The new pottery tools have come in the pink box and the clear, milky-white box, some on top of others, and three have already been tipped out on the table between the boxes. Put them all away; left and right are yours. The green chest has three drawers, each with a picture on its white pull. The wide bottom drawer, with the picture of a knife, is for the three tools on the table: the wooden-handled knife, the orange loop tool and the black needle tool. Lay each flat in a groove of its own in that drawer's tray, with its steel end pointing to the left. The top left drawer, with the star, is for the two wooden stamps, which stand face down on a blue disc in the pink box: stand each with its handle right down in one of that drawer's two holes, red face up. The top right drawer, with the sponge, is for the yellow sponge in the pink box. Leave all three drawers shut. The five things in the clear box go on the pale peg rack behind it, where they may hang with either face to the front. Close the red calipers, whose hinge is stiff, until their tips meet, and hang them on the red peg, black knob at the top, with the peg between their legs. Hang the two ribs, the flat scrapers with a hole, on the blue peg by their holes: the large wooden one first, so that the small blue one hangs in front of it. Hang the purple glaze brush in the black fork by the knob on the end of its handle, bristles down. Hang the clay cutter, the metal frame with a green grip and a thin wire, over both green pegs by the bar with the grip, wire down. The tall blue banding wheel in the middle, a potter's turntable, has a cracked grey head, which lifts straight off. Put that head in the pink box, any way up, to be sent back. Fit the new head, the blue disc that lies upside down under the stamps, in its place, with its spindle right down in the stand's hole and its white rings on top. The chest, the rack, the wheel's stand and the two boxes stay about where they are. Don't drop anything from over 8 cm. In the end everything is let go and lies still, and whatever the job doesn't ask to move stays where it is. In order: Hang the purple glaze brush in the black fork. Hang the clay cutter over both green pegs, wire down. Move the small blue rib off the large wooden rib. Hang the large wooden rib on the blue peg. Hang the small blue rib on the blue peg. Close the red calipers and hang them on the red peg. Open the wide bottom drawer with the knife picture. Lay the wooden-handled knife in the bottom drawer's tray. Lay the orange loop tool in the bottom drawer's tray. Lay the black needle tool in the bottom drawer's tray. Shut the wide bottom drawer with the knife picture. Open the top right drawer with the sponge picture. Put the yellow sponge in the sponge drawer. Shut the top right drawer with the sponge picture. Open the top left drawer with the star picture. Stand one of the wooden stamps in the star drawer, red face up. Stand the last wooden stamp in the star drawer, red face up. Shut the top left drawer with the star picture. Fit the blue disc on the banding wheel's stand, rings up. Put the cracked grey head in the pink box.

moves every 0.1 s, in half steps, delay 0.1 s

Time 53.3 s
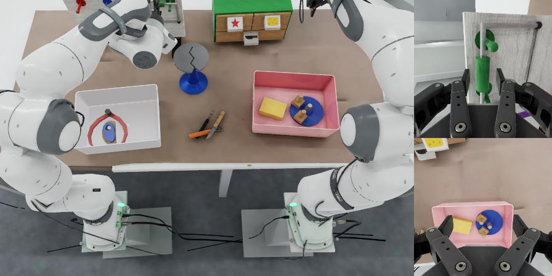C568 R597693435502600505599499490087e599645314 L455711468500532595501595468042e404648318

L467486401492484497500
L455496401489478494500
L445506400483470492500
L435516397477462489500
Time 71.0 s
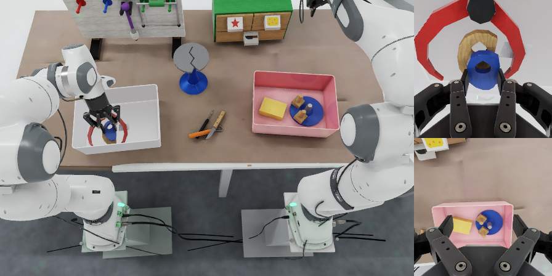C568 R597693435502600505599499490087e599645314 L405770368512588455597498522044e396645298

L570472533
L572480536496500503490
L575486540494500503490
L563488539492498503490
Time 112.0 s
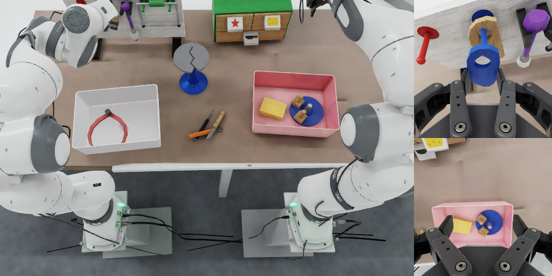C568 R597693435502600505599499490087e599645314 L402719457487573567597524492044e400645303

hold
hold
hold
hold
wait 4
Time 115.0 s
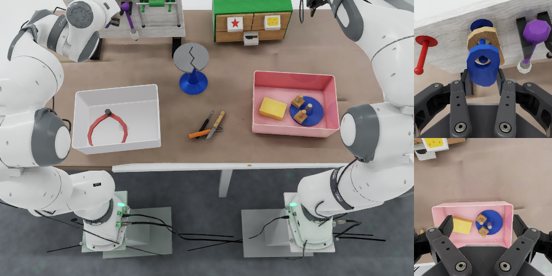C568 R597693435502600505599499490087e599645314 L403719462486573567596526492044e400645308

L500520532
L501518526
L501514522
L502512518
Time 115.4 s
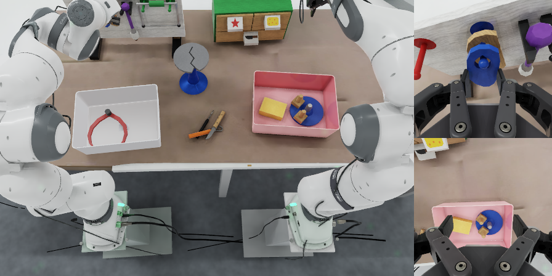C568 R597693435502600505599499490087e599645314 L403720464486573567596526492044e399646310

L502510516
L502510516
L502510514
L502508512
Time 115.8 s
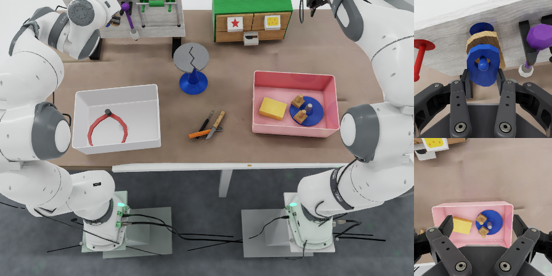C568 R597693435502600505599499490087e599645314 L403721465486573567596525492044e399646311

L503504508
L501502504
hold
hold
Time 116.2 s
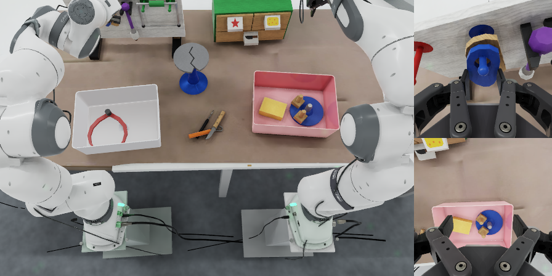C568 R597693435502600505599499490087e599645314 L403722466487573567597525492044e398646313

hold
L503500496
L501500496
L501500496
L499500496
L499500496
L499500496
L499502496
L499502496
L499500496
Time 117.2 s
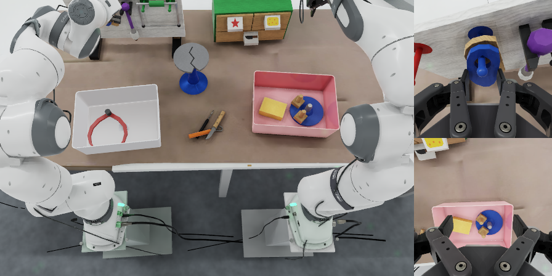C568 R597693435502600505599499490087e599645314 L403721467487573567597524492044e398646313

L499500496
L499500496
L499500496
L499500496
L499500496500500500514
L499500496500500500514
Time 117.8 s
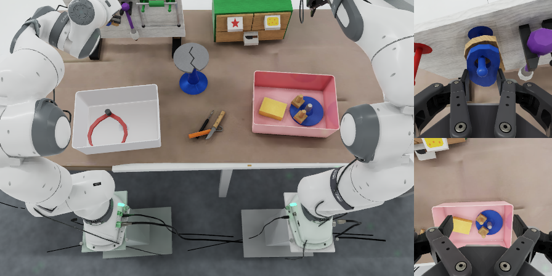C568 R597693435502600505599499490087e599645314 L403721467487573567597524492044e398646313

L499500496500500500514
L499500496500500500509
L500496498
L500492500
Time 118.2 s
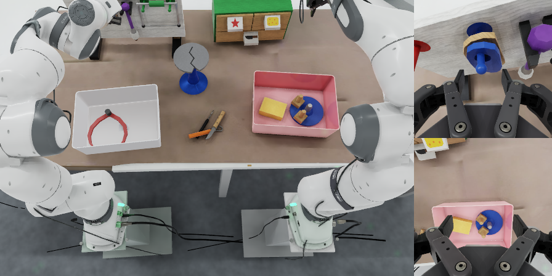C568 R597693435502600505599499490087e599645314 L403722466487573567597524492057e398646313

L500492500
L500496500
hold
hold
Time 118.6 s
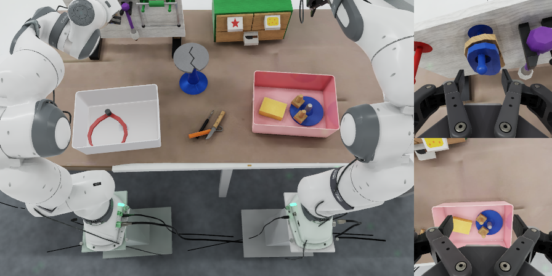C568 R597693435502600505599499490087e599645314 L403721466487573567597525492057e399646313

hold
hold
hold
hold
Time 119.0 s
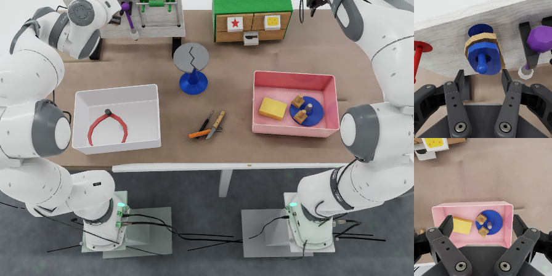C568 R597693435502600505599499490087e599645314 L403722466487573567597525492057e399646312

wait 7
L505488474
L511474447
L511474445
L512470423494498499500
L510472407490498499500
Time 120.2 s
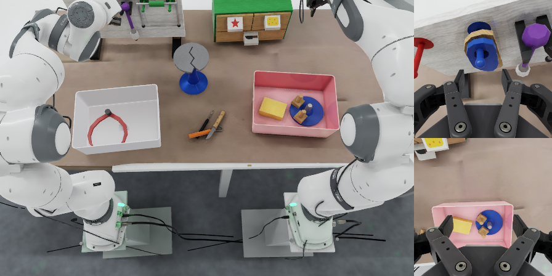C568 R597693435502600505599499490087e599645314 L404719462487572568597524493057e400646308

L507482418488500500500
L506494410480498499500
L505506402470496498500
L506512408468498496500
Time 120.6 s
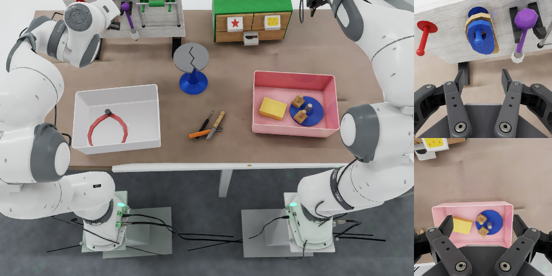C568 R597693435502600505599499490087e599645314 L405717452486576563597522494057e401645298

L507514402464498495500
L507516398463498493500
L509516404465498493500
L511516403465498493500
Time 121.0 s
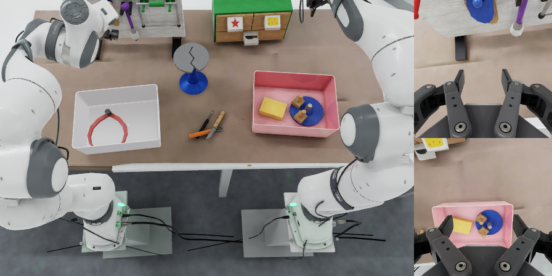C568 R597693435502600505599499490087e599645314 L405719439486586549598519495057e401645291

L509520398463498491500
L510520409465500491500
L508524408465500491500
L508530406463500489500
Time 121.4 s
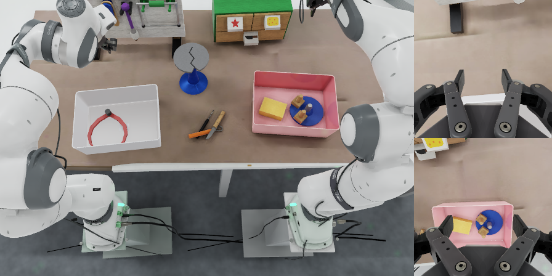C568 R597693435502600505599499490087e599645314 L404722426486593533599516497057e401645286

L509528414465500489500
L509532414463500489500
L508536410463500487500
L509532418465502487500
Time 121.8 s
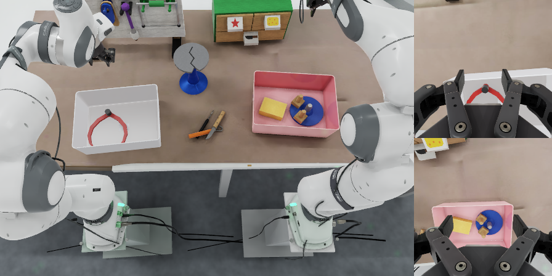C568 R597693435502600505599499490087e599645314 L403728414488598516599512499057e400646285

L506538420465500487494
L505544418463500487494
L506544424465500487494
L504548426464500485500
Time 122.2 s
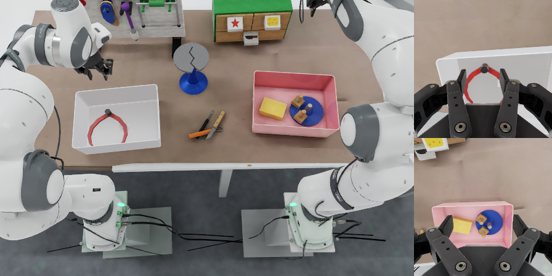C568 R597693435502600505599499490087e599645314 L401734403491600499600509501051e400646285

L505550430464500485500
L504548436466500485500
L510536457473502488500
L511530463477502489495
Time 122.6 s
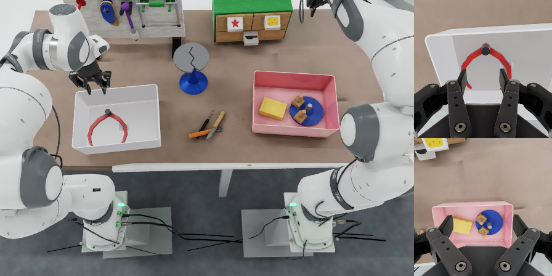C568 R597693435502600505599499490087e599645314 L398741392494599484600506504051e399645286

L512524467479502489495
L510522467479502487495
L510520471481502487500
L509516477483502488500
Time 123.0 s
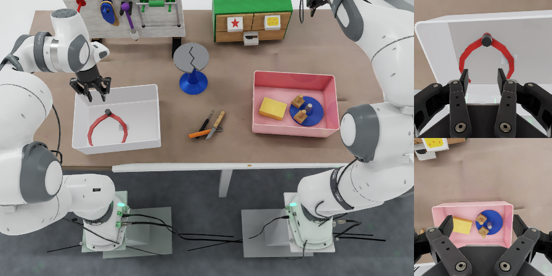C568 R597693435502600505599499490087e599645314 L398745387496597476600505505046e399645288

L511514479485502490500
L513512481485502490500
L513512481485502490500
L510512483485502488500
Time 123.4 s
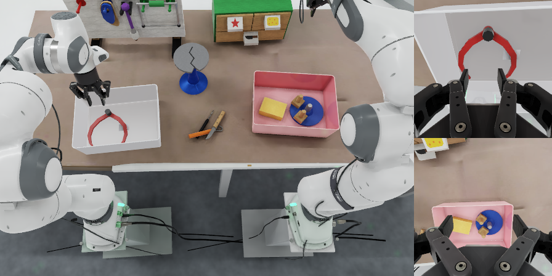C568 R597693435502600505599499490087e599645314 L397747384497596471600505505046e398645289

L512508487487502488500
L511504491491502489500
L513502496493502491500
L515500496493504491500
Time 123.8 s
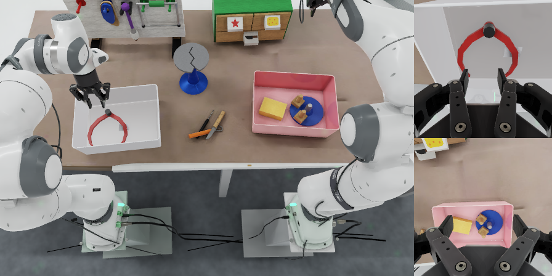C568 R597693435502600505599499490087e599645314 L397748383498595468600504506046e398645291

L515498496493504491500
L515498496493504491500
L512498500495504491500
L508498503497502496500
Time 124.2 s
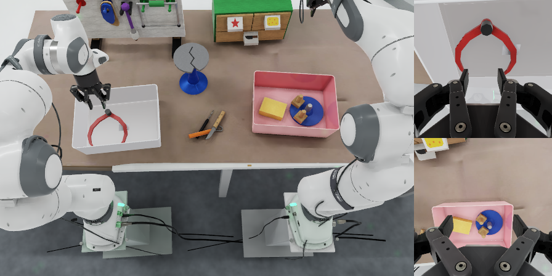C568 R597693435502600505599499490087e599645314 L398749382500594467600502505046e398645291

L503496506
L503496506
L503496506
L501498504
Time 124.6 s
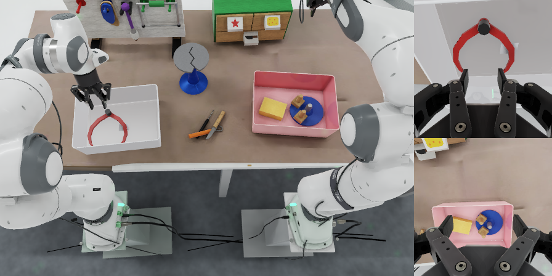C568 R597693435502600505599499490087e599645314 L398749382502594466600500505046e398645292

hold
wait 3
L499526508
L497552520
L496574530
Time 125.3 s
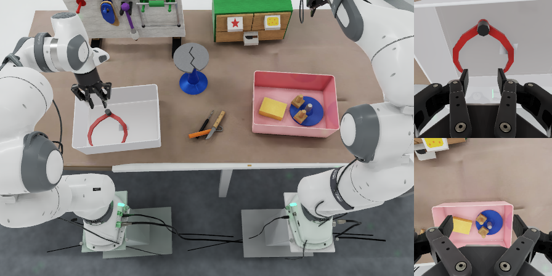C568 R597693435502600505599499490087e599645314 L399749383501594465600500505046e398645294

L495592536502498500500
L497574526
L496566518
L496558514
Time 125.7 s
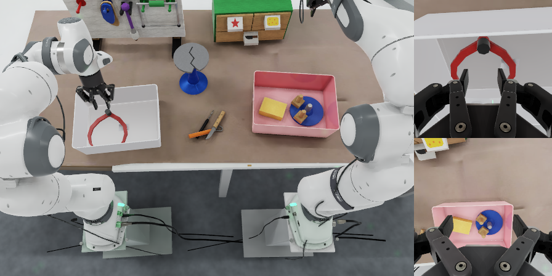C568 R597693435502600505599499490087e599645314 L398759387502593464600500505046e398645302

L497540510
L497540506
L498540502
L498536500
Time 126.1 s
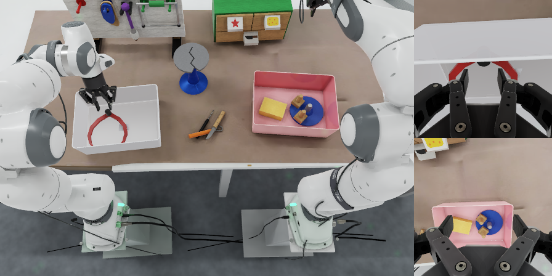C568 R597693435502600505599499490087e599645314 L398765388503593464600499505046e397645307

L498536498
L498532500
L498532500
L498526500
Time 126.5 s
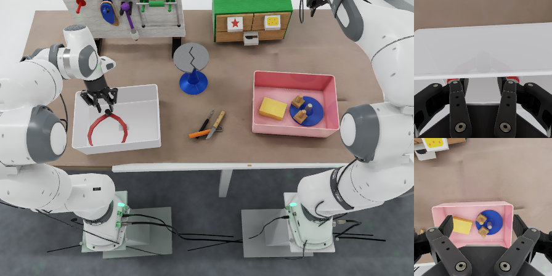C568 R597693435502600505599499490087e599645314 L398768389503593464600499505046e397645308

L498526498
L498526498
L498526498
L498524500
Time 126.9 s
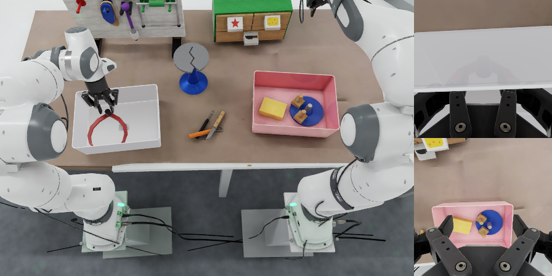C568 R597693435502600505599499490087e599645314 L398771389503593464600499505046e397646310

L498520500
L498516500
L498512500
L498510500
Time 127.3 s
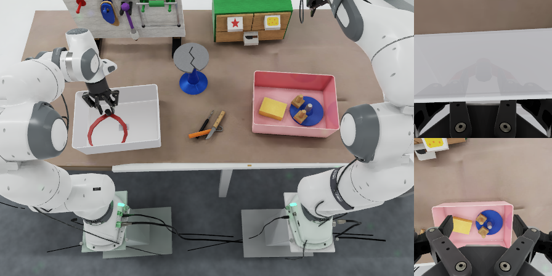C568 R597693435502600505599499490087e599645314 L398772389503593464600499505046e397646311

L496508497504500503460
L497504496502500502460
L496500497502500502460
L496498497502500502472
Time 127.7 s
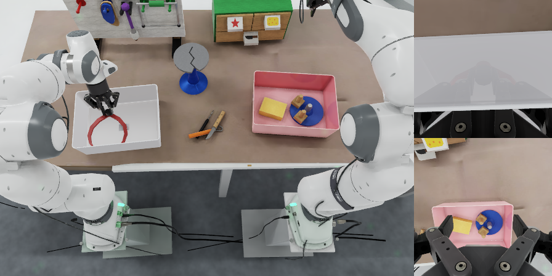C568 R597693435502600505599499490087e599645314 L398774389503594465600499505026e397646311

L496498497502500502476
L496498497502500502476
L496496497502500502476
L496496497
L496496497
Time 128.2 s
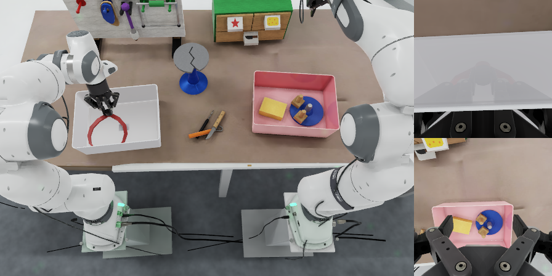C568 R597693435502600505599499490087e599645314 L398774389503594466600499505024e397646310

L496498497
L498498500
hold
hold
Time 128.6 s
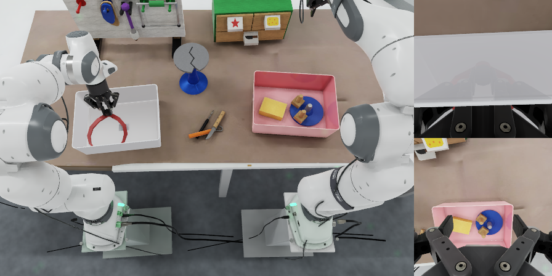C568 R597693435502600505599499490087e599645314 L398774388502594466600500506024e397646310

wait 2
R470506496502496500500 L502472498
R442514492504490501500 L504446499
R415520489506486503500 L509418495
R423520486506488503500 L509420495
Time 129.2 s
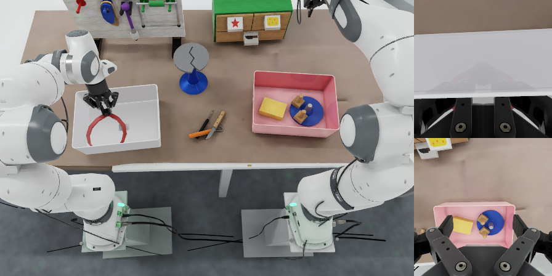C568 R593694435502600506600499492087e599645314 L398771388501594467600500505024e397645308

R420518479508490503500 L512412498
R419518475507490505500 L514412498
R411518474509490505500 L516408500496496497490
R425516474507492505500 L516424502
